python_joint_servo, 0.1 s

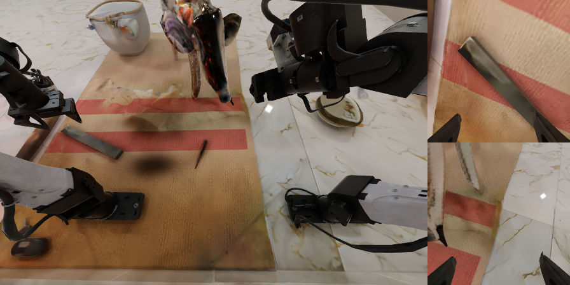R joints 36 68 50 -29 17 10, 297 -145 187, 70 17 -70, 31 -95 9, 92. L joints 33 91 64 -59 -7 9, 228 480 100, -1 14 -99, 42 -90 -13, 78. Camera -30 0 454, 48 1 -88, 1 -100 -1
right.servo_j([0.628, 1.189, 0.878, -0.510, 0.288, 0.167])
right.gripper.move(0.092)
left.servo_j([0.580, 1.594, 1.121, -1.037, -0.118, 0.149])
left.gripper.move(0.078)

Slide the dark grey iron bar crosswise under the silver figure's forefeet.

right.servo_j([0.836, 1.169, 0.717, -0.273, 0.509, 0.286])
left.servo_j([0.339, 1.421, 0.892, -0.955, -0.277, -0.380])
